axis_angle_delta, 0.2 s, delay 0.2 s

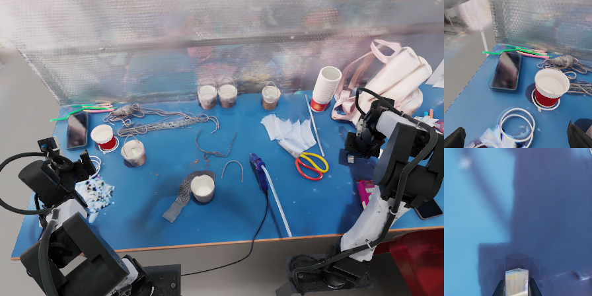R 363 -433 23, 17 -5 -98, -35 -94 -1, 18. L 339 461 153, 90 25 -37, 27 -96 1, 88. Camera -95 36 828, 54 -2 -84, -7 -100 -1

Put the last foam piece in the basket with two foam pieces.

right position: 0.6 -0.3 2.4; rotation: -0.50 -0.86 0.00 2.4; gripper: 1.5
left position: 0.0 0.0 0.0; rotation: -0.23 0.91 -0.35 0.1; gripper: 8.7
